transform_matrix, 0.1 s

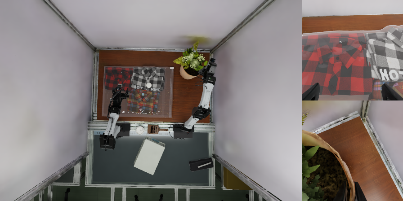R 534 -436 188, 56 -15 -81, -37 -93 -9, 11. L 356 269 134, 81 -8 -57, -10 -100 0, 90. Camera 187 14 1387, 5 0 -100, 2 -100 0
right matrix: 0.740 -0.368 0.563 0.534 -0.348 -0.926 -0.148 -0.436 0.575 -0.087 -0.813 0.188; gripper: 0.011
left matrix: 0.571 -0.099 0.815 0.356 -0.057 -0.995 -0.081 0.269 0.819 0.000 -0.574 0.134; gripper: 0.090

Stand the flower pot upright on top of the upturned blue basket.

right matrix: 0.640 -0.336 0.691 0.544 -0.350 -0.928 -0.128 -0.426 0.684 -0.160 -0.711 0.261; gripper: 0.001
